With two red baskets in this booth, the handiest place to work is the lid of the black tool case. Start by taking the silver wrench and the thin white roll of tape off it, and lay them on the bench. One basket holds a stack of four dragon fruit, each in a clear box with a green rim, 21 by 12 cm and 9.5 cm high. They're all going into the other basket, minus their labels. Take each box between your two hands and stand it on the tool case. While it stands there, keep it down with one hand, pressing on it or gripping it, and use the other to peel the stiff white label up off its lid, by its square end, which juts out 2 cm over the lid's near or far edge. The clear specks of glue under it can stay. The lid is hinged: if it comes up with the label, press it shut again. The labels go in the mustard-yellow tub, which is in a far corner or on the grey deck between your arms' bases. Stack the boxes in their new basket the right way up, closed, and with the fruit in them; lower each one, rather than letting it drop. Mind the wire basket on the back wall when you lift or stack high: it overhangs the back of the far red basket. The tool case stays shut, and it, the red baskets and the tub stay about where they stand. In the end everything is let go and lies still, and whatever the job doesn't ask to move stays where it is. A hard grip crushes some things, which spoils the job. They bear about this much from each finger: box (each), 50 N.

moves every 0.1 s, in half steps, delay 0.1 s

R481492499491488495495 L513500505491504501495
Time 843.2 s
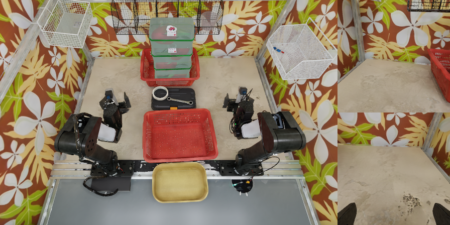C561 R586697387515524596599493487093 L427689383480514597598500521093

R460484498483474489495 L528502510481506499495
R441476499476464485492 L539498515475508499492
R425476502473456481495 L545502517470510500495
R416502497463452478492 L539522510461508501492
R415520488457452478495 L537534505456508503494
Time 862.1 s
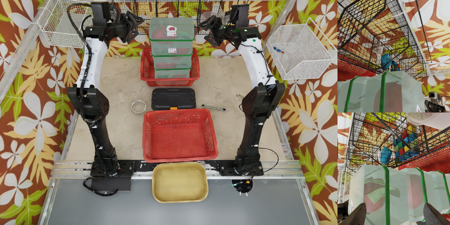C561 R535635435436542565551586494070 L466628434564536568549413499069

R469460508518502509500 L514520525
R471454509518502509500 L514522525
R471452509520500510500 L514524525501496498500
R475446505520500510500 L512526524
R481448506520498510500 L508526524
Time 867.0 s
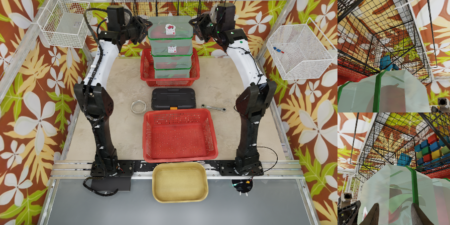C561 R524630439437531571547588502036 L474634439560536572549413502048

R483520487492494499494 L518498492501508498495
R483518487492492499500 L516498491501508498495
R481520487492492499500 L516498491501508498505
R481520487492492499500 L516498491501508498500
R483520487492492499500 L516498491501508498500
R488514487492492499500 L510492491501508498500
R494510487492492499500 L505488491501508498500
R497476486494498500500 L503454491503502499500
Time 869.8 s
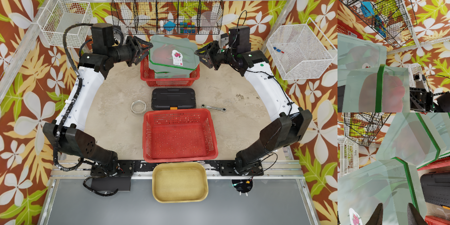C561 R528640395428547552549587490030 L479629392575535556546411493041

R491542490519490505500 L491634514485494507500
R489504500534490511500 L487602517498492506500
R488484508542492513500 L483586522505490504500
R488472515548492515500 L483572523509490503500
R486462520549492516500 L480564525514488503500
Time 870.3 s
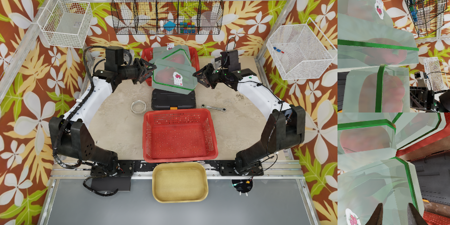C561 R528669391430556544553582479031 L481657390576543548548412504041

R487458525551492517500 L479562528514488503500
R486464527551492517500 L479566528514488503500
R486470527549492516500 L479570528513488505500
R485470529548492515500 L480570531511488504500
R487470525546494515500 L478572530507486505500
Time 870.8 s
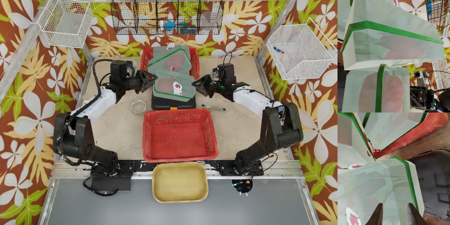C561 R529683391429553546552584483031 L481671390577540549547412498041

R487470519540492513500 L478572526503484503500
R486468514536494511500 L480566520502486505500
R490466511529494509500 L482560513501490509500
R491476507523494506500 L486564508498492512500
R492486504519494505500 L489570502496494516500
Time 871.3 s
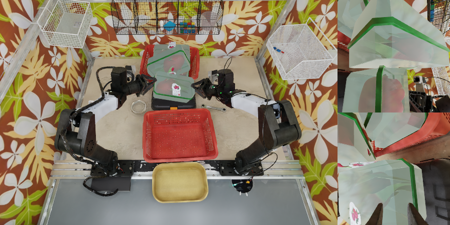C561 R528685392427545551549587492031 L479676392576534555542409498041

R493492502518494504500 L489574500494496515500
R493492502514496503500 L490574498494498517500
R494498500510496502500 L491578497491498518500
R493504495508496501500 L492582493491500518500
R494510493506496500500 L493586491490500520500
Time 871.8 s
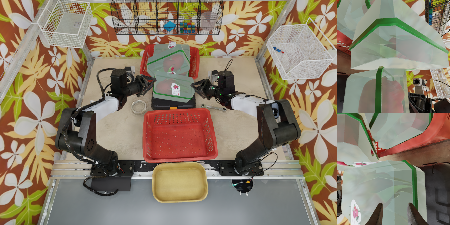C561 R528685392426541553547588498031 L479677393576532557541409497042

R495514492 L493590489490500520500
R495518492 L494592487488500521500
R495518492 L495590485486502520500
R495518490 L495590485485502522500
R495518490497496497500 L495588485483502522500
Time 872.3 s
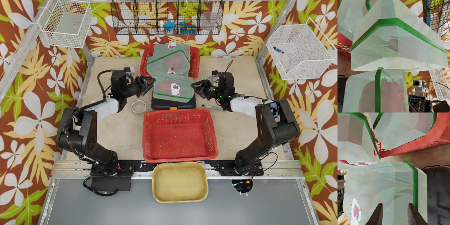C561 R528685393425538554546589501031 L478677393576529558540408494042

R497518490495496496500 L495588485483502522500
R497518490495496496500 L497588486483502522500
R495518490495496496500 L497588486483502522500
R495518490495496496500 L495588485483502523500
R497518490495496496500 L495588483483502523500
R495518490495496496500 L495588483483502523500
R495518490495496496500 L495588483483502523500
R495516490495496496500 L495588483483502523500
R495518490495496496500 L495588483483502523500
R495518490495496496500 L495588483483502523500
R500500500500500500500 L500500500500500500500
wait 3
R514480497
R528460493
R537446499511494493509
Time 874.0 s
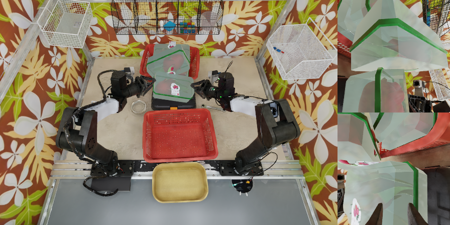C561 R528685392425538554545589501031 L478677393576529558540408494042

R544430503526490488509
R541420517543488482509 L492502505
R536410528559486479500 L484500513501492503500
R534404536568486478507 L480500518501490503500
R535402538572484480505 L480498518503490503500
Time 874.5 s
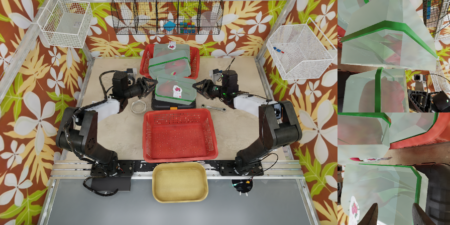C561 R531683391422540548552585514045 L481678391579529554538408493042

R534402540572484478507 L483498517503490503500
R534404540572486478505 L484498515503490503500
R532410540570486477507 L486498516503490503500
R533418538570486477500 L486498514501492503500
R532422540568486476506 L486498514501492503500
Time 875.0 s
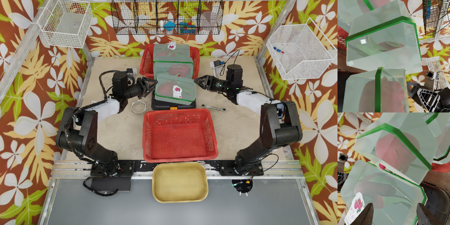C561 R533676395419533548556570545055 L481678391579529554538408493042

R530422541568486476500 L489498513501492503500
R527420542568486476506 L492498510501494503500
R525420541568486476500 L495500509
R521422540568486476505 L495500507
R520422539568488476500 L497502503
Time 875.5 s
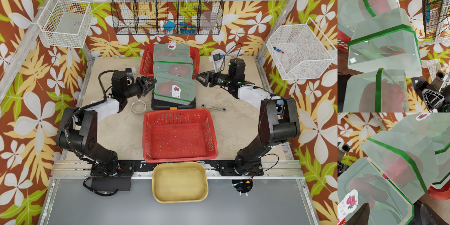C561 R533671399416529546554546570064 L480677392577529557539408494042

R514424542568488476500
R514422543568488476500
R509424546567488476500
R505424544567488476500
R501426543566488478505
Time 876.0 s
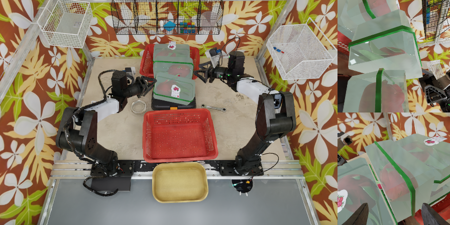C561 R531666405414526544548516586065 L479677392577529557539408494042

R497426542566488478505
R491434537559490479500
R490440533551492483500
R492446527543496486500
R502448524533500491500
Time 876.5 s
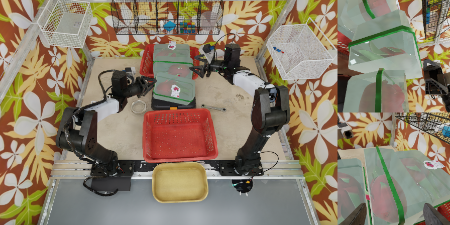C561 R525663410411524540538489592069 L479677392577529557539408494041

R507452522527504495500
R508452520523508496500
R508452520520508497500
R505452521522510499500
R507452526520512499500
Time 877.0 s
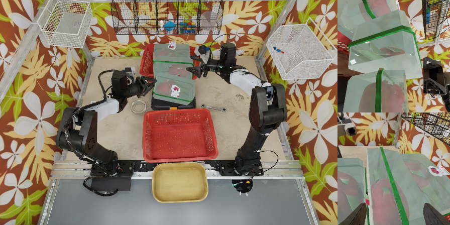C561 R521664410410525537534486593070 L479677392577529557539408494041

R513452528520512499500
R517450528522512499500
R524444528522514499500
R524442526522514499500
R524440526523512500500
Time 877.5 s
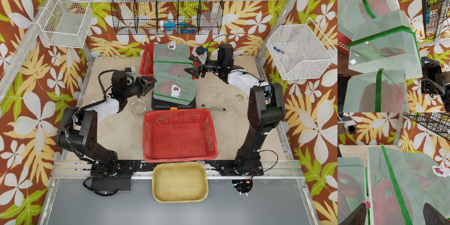C561 R520665410411526537534486593070 L479677392577529557540408493041

R523440525523512500500
R522444521521510501500
R519454513516508502500
R515466506511506500500
R511472500508504501500
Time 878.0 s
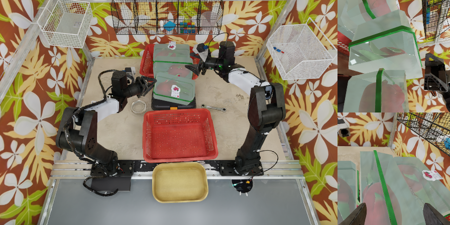C561 R522661414412523543538480590070 L479677392577529557540408493041

R503478497
R500490496
hold
R500506500
R498506499
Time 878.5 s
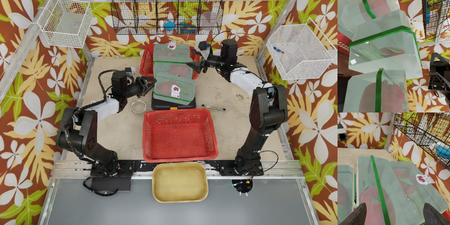C561 R522657413413521544539477589070 L479677392577529557540408493041

R498506499
R498508499
R500506500
R500506500
R500506500
R500506500
R500506500
R528512489492504510500 L498504499499500497500
R554516480488508521500 L496508499498498493500
R551514478489506519500 L496508499498500493500
R550510476490508528500 L494514498499498491500
R546504472493510536500 L494516498499498487500
R533506469495506532500 L497514497498500489500
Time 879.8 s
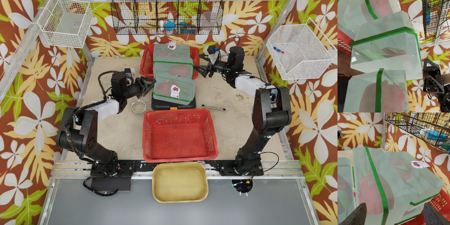C561 R533665411415516549548490587070 L478679392577527558538408494041

R518518479497506531500 L497518497497500486500
R507524488500508530500 L496520494497500484500
R491542490498506527500 L495526492497500480500
R480560497494506521500 L495528492495500479500
R480538503497504514500 L498522493494500483500
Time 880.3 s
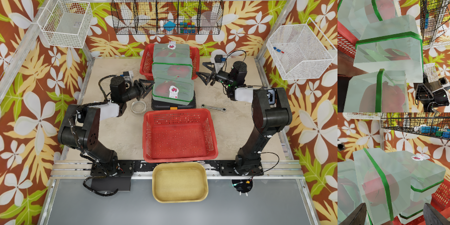C561 R535672408415505553553502585070 L477681392577521560531405493041

R476526502501504509500 L499524491492500482500
R475520504504504506500 L500524489491500484500
R478528502 L502524490489502483500
R485532501 L502528490487502482500
R496526500495502502500 L500532489485502482500
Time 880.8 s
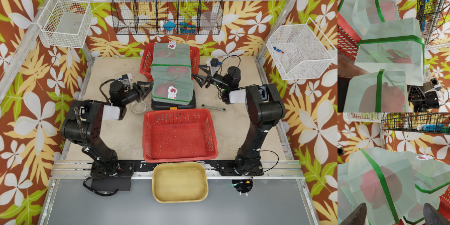C561 R531674408415500553553502585070 L476683392578514561525404490041

R500522500496502500500 L500532487484502481500
R498524499494502500500 L501534485484502481500
R498526499494502500500 L506530485486504486500
R498524499494502500500 L511520483496506492500
R498518499 L513516483498508495500
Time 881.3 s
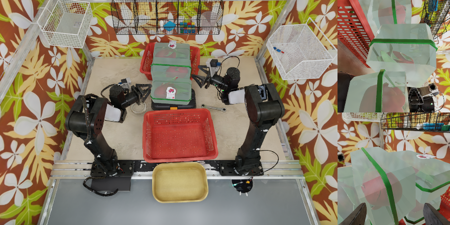C561 R531676408416501554554503584070 L474688392577512563517402497041

R498506499 L514518484497508497500
L514522484499508497500
L514520484498508499500
L513520481496508499500
L513520481496508500500
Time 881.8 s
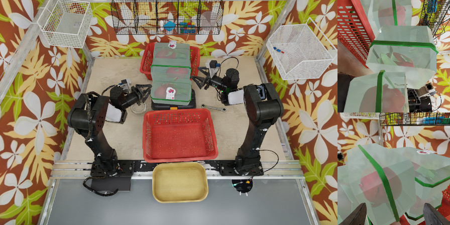C561 R531677408416502554554504584070 L474688392577510564516401496041

L513520481496508500500
L513520481496508500500
L513520481496508500500
L511520483494508500500
L509520486494508500500
L509522486491508501500
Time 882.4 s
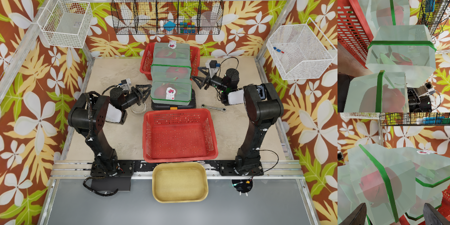C561 R531677408416502554554504584070 L474688392577508564516401494041

L509520488491506501500
L508522490489506500500
L508522490489506500500
L506520489489506500500
L506518489491506501500
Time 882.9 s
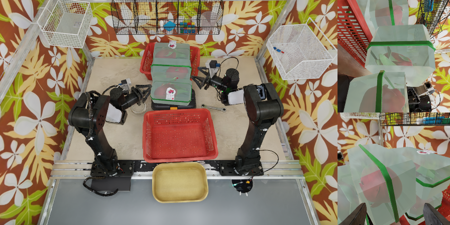C561 R531677408416502554554504584070 L474688392577508564515401493041

L506520489491506501500
L506520489491506501500
L506518489491506501500
L506520489489504500500
L506518489489504500500
L506520489489504500500
L506520489489506500500
L506520489489504500500
R498498493507500494500 L506518489491504501500
R496496488513500488500 L506518489491504501500
R495494483520500482500 L506520489489506500500
R497490480523500479500 L506520489489506500500
R492490488519502484500 L506518489489504500500
R485496494511502487500 L506520489489504500500
